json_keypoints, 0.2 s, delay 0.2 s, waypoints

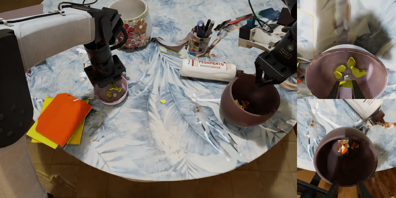R 315 -261 168, -1 0 -100, 57 -82 0, 28. L 365 145 42, -3 0 -100, 54 -84 -2, 19. Camera 54 6 556, 46 3 -89, 3 -100 -1
{"right": {"points": [316.5, -260.6, 287.9, 301.6, -240.9, 168.0, 329.1, -280.8, 167.8]}, "left": {"points": [368.6, 144.2, 162.4, 375.8, 128.5, 42.1, 354.8, 160.9, 42.8]}}

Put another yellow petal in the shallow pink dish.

{"right": {"points": [315.5, -260.2, 288.3, 301.0, -240.7, 168.3, 328.7, -281.0, 168.3]}, "left": {"points": [367.1, 148.4, 151.2, 370.1, 140.8, 31.0, 358.3, 157.0, 31.4]}}
